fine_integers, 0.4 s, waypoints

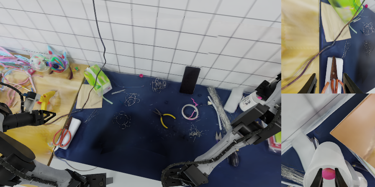R 320 -655 116, 16 -21 -96, -80 -60 0, 21. L 308 374 112, 41 -54 -74, -24 -84 49, 46. Camera 24 -33 819, 46 -4 -89, -8 -100 0
32026,-65531,11565,26848,-13436,3615,2134,30789,37412,11180,24986,-1561,6366,4638

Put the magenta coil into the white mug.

31933,-65236,10564,27014,-13509,3277,1760,32092,40933,11166,24859,-2563,8246,4668
